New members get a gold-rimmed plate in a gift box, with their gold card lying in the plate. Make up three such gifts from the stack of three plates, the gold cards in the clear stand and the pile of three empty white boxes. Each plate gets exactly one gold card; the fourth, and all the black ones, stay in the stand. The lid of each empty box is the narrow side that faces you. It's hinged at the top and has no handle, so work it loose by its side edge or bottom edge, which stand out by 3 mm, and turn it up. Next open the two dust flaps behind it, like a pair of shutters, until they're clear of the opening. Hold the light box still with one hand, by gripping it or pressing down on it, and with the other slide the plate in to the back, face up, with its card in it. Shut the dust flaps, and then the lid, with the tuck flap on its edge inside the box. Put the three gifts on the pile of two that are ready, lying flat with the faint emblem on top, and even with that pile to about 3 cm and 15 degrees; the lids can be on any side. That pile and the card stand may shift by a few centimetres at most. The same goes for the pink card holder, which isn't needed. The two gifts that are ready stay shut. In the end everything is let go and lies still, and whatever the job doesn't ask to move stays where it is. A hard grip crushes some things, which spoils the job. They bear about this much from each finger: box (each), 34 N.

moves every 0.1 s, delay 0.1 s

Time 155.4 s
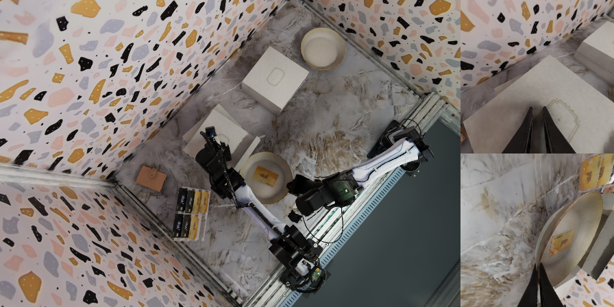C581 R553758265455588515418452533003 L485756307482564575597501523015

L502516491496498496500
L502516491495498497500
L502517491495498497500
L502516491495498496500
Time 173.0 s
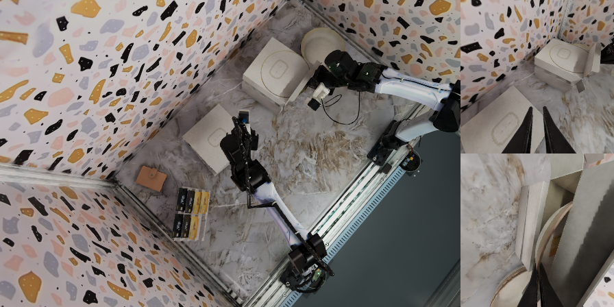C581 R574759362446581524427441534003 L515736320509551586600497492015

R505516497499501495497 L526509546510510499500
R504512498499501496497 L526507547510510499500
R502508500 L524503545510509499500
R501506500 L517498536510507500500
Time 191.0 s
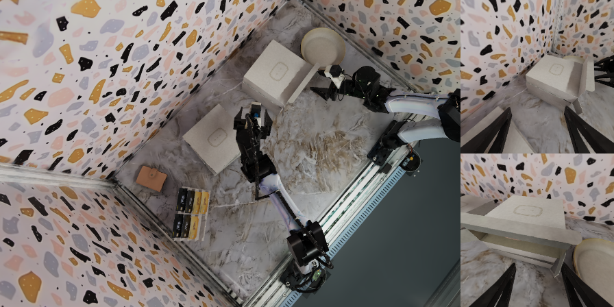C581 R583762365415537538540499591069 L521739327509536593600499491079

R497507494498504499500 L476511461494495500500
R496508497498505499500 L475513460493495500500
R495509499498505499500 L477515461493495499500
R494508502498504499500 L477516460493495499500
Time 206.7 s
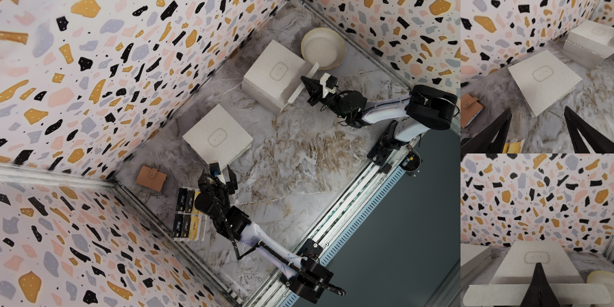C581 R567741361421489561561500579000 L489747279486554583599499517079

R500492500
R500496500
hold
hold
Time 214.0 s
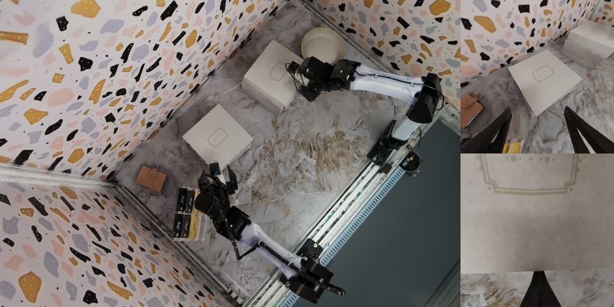C581 R573766359479595521561496579000 L489747279486555583599499517079

R493497503502500504500
R493497504502500504500
R494498503502500503500
R495497502
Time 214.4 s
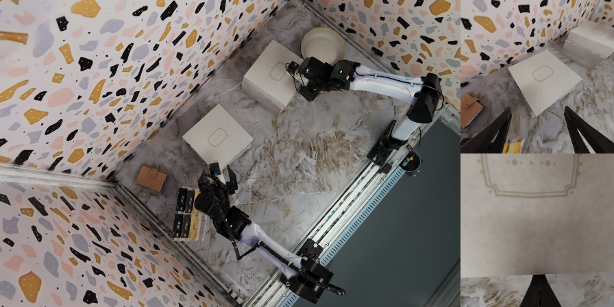C581 R572766359477595522561496579000 L489747279486555583599499517079

R497497502
R496498501
R497498501
R497498501
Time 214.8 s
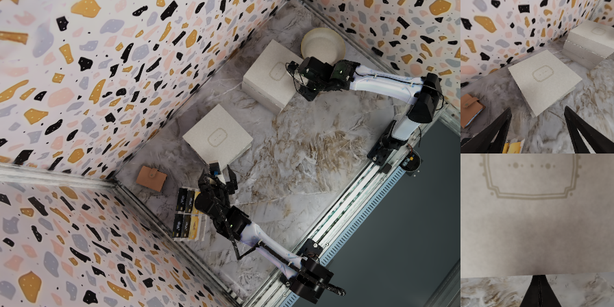C581 R572766359477595522561497579000 L489747279486555583599499517079

R499498500
hold
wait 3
R511496497499498499500
R523494494499497497500
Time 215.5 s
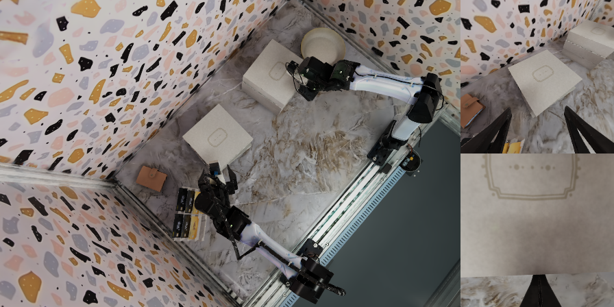C581 R571766360476595522561497579000 L489747279486555583599499517079

R527492497502494503500
R526490502505492510500
R520489506508490517500
R511489510509489520500
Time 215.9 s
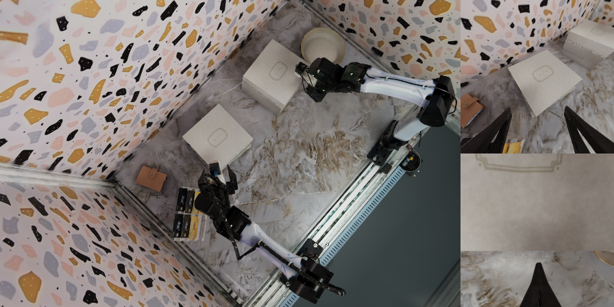C581 R581765359469592524558498581000 L489747279486555583599499517079

R505488511510488522500
R501487512511487523500
R501486511512487524500
R500485510513486525500
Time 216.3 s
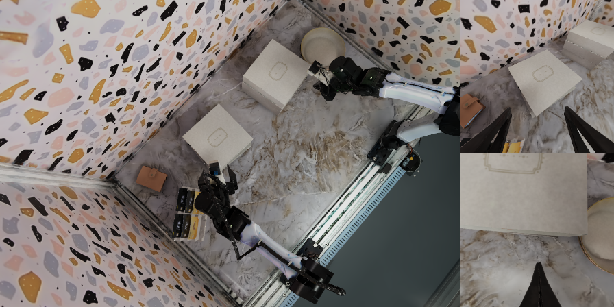C581 R586765362450582529552501585000 L489747279486555583599499517079

R495484507510489519500
R494483506510489518500
R493483506509489517500
R499487505508490517500
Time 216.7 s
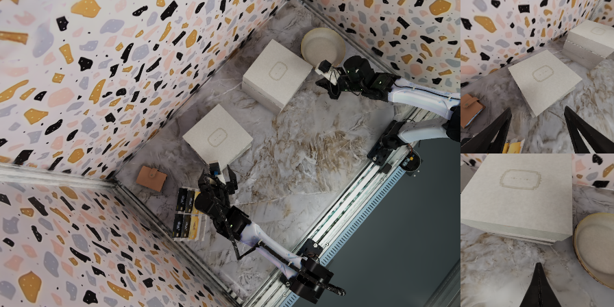C581 R587764365435569531545502589000 L489747279486555583599499517079

R500487505508490516500
R498486503509490516500
R499485503509490516500
R498485502508491514500
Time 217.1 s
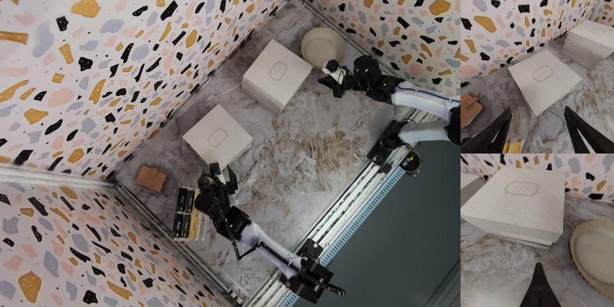C581 R589763367425558531540502592000 L489747279486555583599499517079

R496485501506492511500
R494486499505494507500
R495489498504495505500
R498493497502496503500
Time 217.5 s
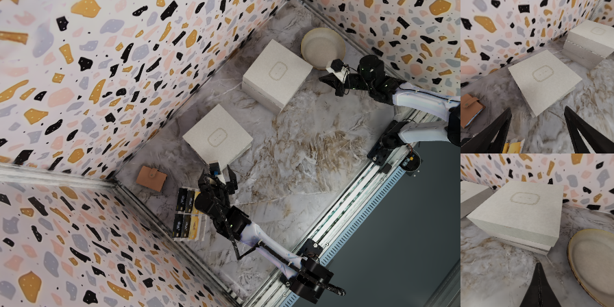C581 R589761368420551531537501593000 L489747279486555583599499517079

R499495497501497502500
R500497498
hold
hold
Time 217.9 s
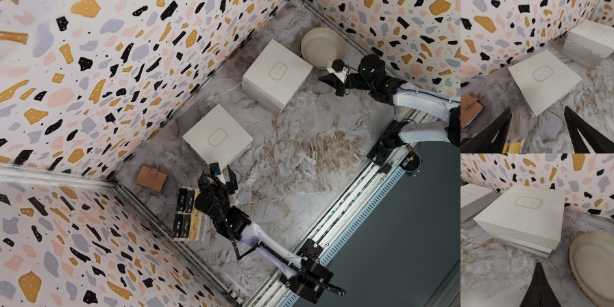C581 R588760367418549529534501594000 L489747279486555583599499517079

hold
hold
R496503496500497503500 L508499512501502499460
R492505492500494506500 L516499525502504499460
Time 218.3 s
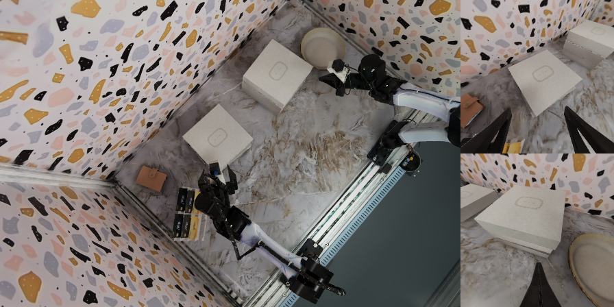C581 R588760367417549529533501594000 L489747279486555583599499517061

R489506488499491508500 L522499536503506499460
R489505491499492507500 L520499534503505500476
R487503491499491508500 L518500535503504500485
R486503490500490509500 L515501536503503500500
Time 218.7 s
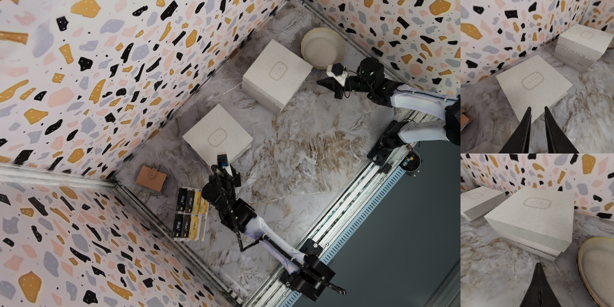C581 R586761364412543522526503597000 L497746288492552585599498510017

R485505488499489510500 L517502541503504500500
R487504489499491508500 L515500536503504500500
R486502489499491509500 L514497536503504501500
R485500488499490510500 L513495537504503501500
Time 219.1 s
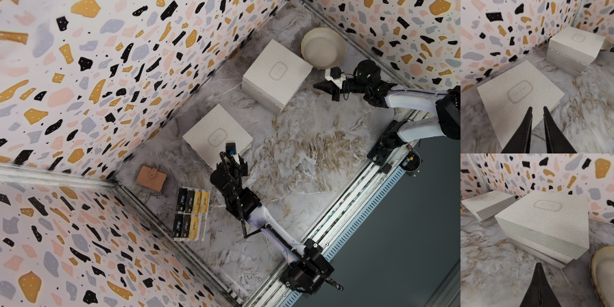C581 R583763361408536514516504599000 L504748298498552586600496505017

R485504486498489511500 L516495543504504501500
R487504487497491509500 L515498537504504501500
R487502486498490509500 L515498537504504501500
R485499485499489510500 L515498538504503501500
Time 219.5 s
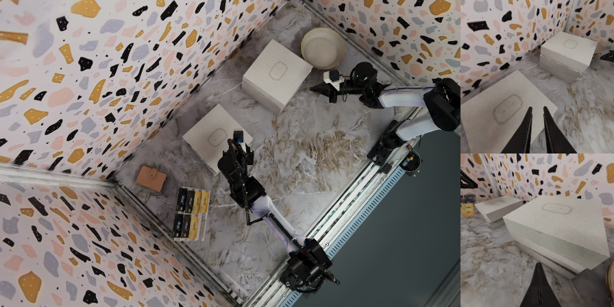C581 R580765359404528506508506600000 L510747308503549587600497499017

R483502483498488511500 L517496544504504501500
R486503485498490509500 L517497537504504501500
R486501490498493506500 L517497537504504500500
R485497496499495505500 L516498537504503500500
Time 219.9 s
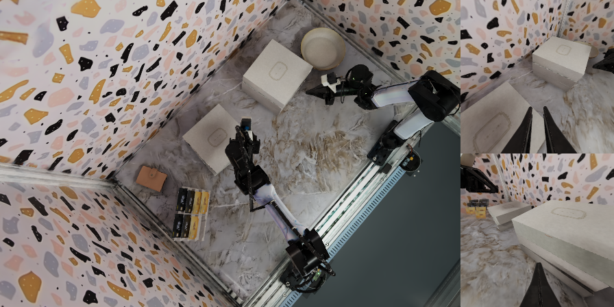C581 R576766356402520496498507600000 L517747318508547588600497493017

R482498499499496503500 L518497544505504500500
R483500501498497502500 L517498537504503501500
R487500501 L519499537504504501500
R491501500 L518498538504504501500
